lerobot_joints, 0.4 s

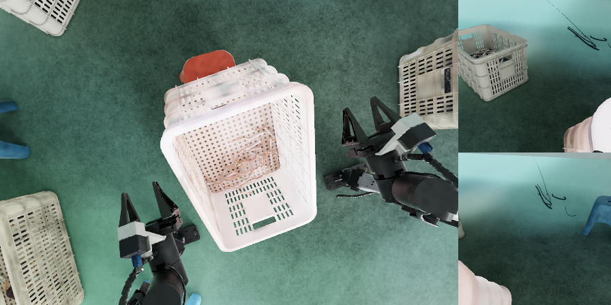R joints 52 83 116 -43 50 8, 311 -207 545, 99 4 -11, 4 -100 -1, 59. L joints -47 76 111 -45 -47 -7, 302 262 543, 99 1 -12, 1 -100 -1, 60. Camera 351 86 985, -7 -3 -100, -34 -94 5
{"right_j1.pos": 52.2, "right_j2.pos": 83.4, "right_j3.pos": 116.2, "right_j4.pos": -42.9, "right_j5.pos": 49.7, "right_j6.pos": 8.3, "right_grip.pos": 63, "left_j1.pos": -46.7, "left_j2.pos": 75.9, "left_j3.pos": 110.8, "left_j4.pos": -45.1, "left_j5.pos": -47.1, "left_j6.pos": -6.8, "left_grip.pos": 64}

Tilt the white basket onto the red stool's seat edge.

{"done": true}
